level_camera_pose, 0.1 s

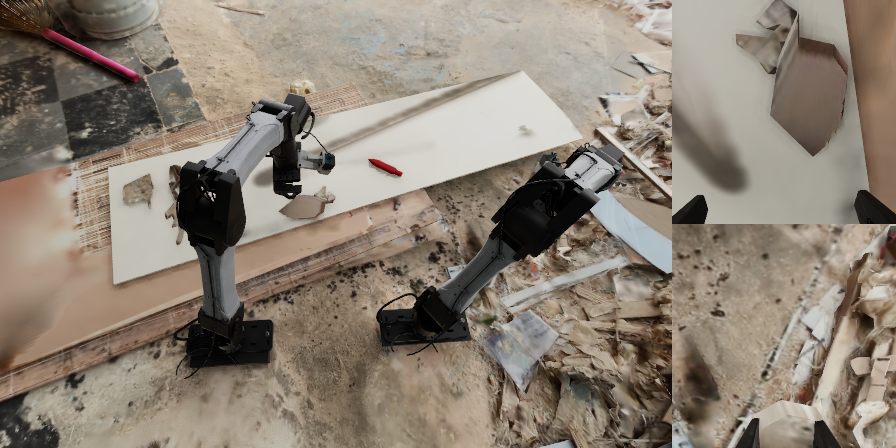R 509 817 471, 2 98 21, 100 -1 -6, 33. L -129 780 543, -2 100 7, 5 7 -100, 93. Camera 891, -1 88 47, 100 1 0
R627704368502598521600499494033 L468695386498600507505507400093

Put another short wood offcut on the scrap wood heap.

R635703366500598522600501495028 L474698383500600500491500400093
